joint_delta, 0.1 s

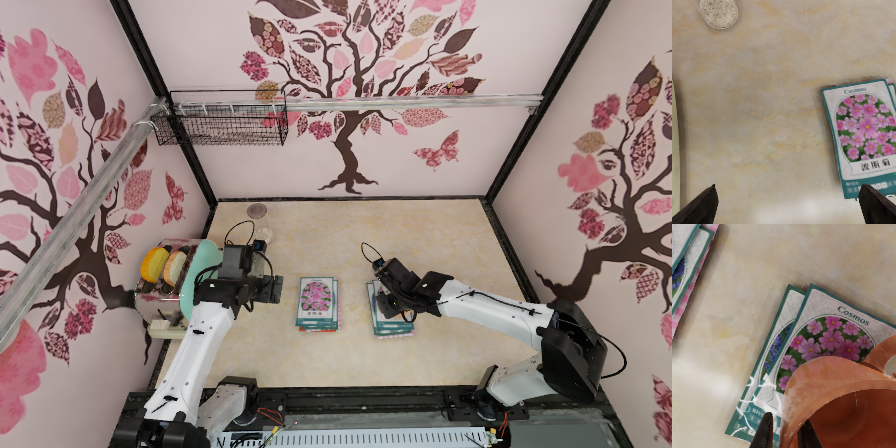R joints 48 85 56 -38 9 19, 246 -74 93, 38 19 -91, 46 -89 0, 17. L joints -6 59 52 -48 4 4, 268 270 166, 55 -10 -83, -18 -98 1, 91. Camera -129 73 881, 65 -1 -76, -2 -100 -1

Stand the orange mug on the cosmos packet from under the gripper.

R499500503490495498499 L500500500500500500501
